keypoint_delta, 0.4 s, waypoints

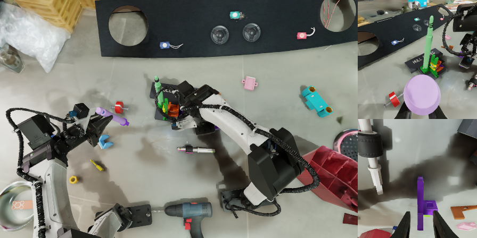R 101 742 213, 21 98 1, -13 2 99, 30. L -228 604 207, 64 35 68, 73 0 -69, 22. Camera 829, 0 95 31, 100 0 0

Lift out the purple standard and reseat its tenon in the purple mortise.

R468527490560479510558476518 L500500500484500515516500485
